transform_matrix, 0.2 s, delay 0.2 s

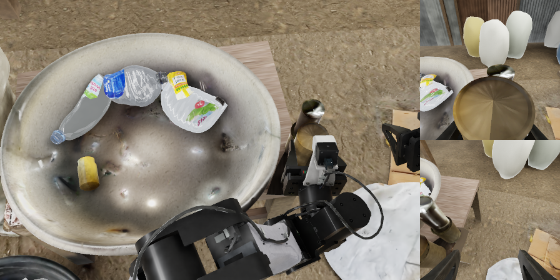R 359 -318 234, 82 27 -50, 33 -94 2, 70. L 334 -149 187, 99 0 -11, 0 -100 0, 58. Camera -2 20 863, 46 3 -89, 2 -100 -2
right matrix: 0.468 0.329 0.820 0.359 0.184 -0.944 0.274 -0.318 0.865 0.022 -0.502 0.234; gripper: 0.070
left matrix: 0.107 0.002 0.994 0.334 -0.004 -1.000 0.003 -0.149 0.994 -0.004 -0.107 0.187; gripper: 0.058

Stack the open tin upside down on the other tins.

right matrix: 0.468 0.329 0.820 0.359 0.183 -0.944 0.274 -0.318 0.864 0.022 -0.502 0.234
left matrix: 0.125 -0.008 0.992 0.330 -0.015 -1.000 -0.006 -0.151 0.992 -0.014 -0.125 0.180; gripper: 0.056
